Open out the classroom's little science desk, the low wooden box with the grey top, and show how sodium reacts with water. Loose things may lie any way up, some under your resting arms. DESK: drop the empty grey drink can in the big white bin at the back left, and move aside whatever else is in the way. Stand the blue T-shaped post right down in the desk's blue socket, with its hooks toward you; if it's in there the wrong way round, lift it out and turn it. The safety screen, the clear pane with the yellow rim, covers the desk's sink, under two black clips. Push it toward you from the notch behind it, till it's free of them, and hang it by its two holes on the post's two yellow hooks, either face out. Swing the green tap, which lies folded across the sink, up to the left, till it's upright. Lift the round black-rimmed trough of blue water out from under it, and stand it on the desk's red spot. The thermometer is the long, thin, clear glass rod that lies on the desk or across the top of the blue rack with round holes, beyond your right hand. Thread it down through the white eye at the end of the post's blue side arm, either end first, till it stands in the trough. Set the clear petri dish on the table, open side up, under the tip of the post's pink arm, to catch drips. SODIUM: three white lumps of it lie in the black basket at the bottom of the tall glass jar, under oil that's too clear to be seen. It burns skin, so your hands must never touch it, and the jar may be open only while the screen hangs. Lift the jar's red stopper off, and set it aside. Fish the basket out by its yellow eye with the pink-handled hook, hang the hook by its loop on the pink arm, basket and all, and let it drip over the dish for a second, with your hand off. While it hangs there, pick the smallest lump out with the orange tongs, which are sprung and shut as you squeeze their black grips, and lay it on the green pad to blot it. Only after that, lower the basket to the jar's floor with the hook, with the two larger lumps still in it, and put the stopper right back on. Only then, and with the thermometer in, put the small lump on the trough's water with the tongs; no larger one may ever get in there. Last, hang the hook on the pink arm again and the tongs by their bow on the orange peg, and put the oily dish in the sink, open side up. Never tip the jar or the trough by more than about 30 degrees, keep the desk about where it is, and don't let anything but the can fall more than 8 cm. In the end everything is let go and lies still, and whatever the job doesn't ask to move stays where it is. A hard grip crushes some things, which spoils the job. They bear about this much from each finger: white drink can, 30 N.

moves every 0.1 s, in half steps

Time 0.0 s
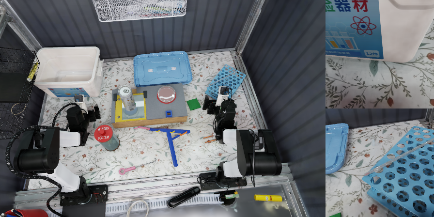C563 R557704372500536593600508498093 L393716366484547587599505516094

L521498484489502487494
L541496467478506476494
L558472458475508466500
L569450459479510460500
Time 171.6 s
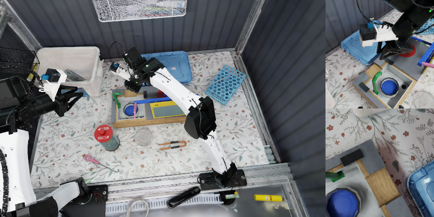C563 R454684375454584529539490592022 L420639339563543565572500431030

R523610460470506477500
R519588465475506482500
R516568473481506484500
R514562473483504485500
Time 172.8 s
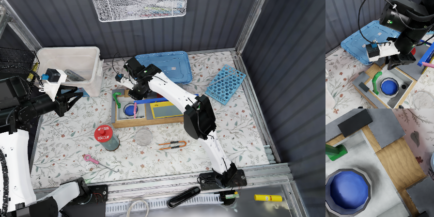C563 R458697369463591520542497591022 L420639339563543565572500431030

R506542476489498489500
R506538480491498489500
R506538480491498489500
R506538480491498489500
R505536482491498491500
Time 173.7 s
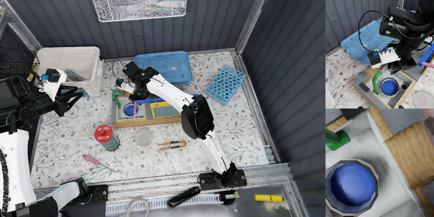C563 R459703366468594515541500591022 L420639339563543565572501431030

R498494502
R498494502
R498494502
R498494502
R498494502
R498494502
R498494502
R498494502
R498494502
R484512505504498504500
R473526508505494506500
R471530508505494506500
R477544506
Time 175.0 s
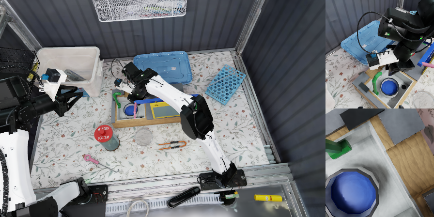C563 R456703367465592517540499592022 L420639339563542565572500431030

R484552505
R486552505498498498500
R488546503
R488538501
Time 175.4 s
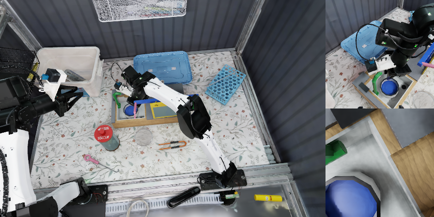C563 R455710367467593515540499592022 L420639339563542565572500431030

R490526503
R492522503500498500500
R494530502
R496534500
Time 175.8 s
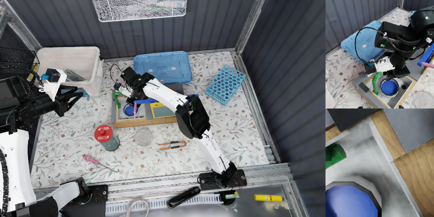C563 R454712367467593515539499592022 L420639339563542565572500431030

R496528500
R496520500
R498518500
R500520498
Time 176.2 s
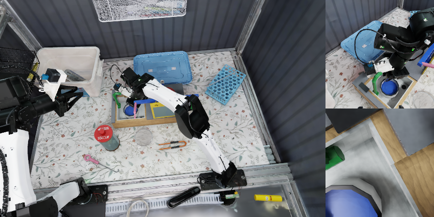C563 R454712367466593515539499592022 L420639339563542565572500431030

R500520498
R500520498
R500516498
R500512500
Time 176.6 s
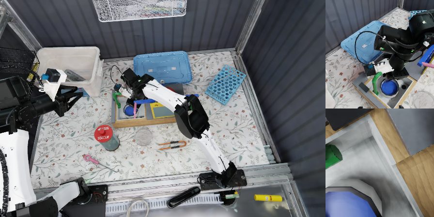C563 R454714367467593515539499592022 L420639339563542565572500431030

R500506500
hold
R500500500500498500478
R500500500500498500478
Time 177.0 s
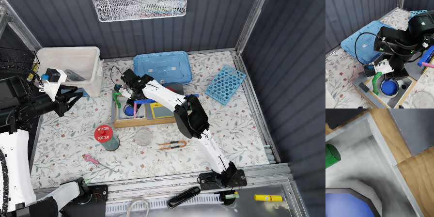C563 R454715367467593515539499592007 L420639339563542565572501431030

R500500500498500500493
R500500500498500500495
R500500500498500500495
R500500500498500500495
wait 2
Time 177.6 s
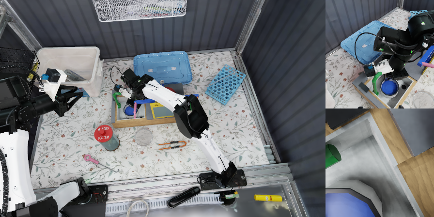C563 R454715367467593515539499592006 L420639339563542565572500431030

hold
hold
R506486495498500498495
R511472489494500496495
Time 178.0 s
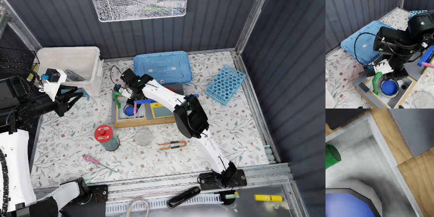C563 R454715367467593514539499592006 L420639339563542565572501431030

R511458489496500496495
R509444491
R507440493
R506438495
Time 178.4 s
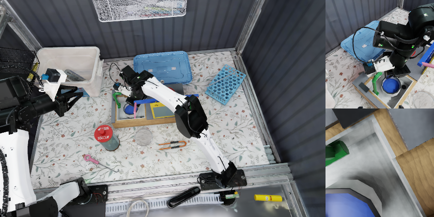C563 R455709366469594513539500592006 L420639339563542565572501431030

R510434501500506502495
R515430507500510502495
R538438523500520502495
R559448537498530500495
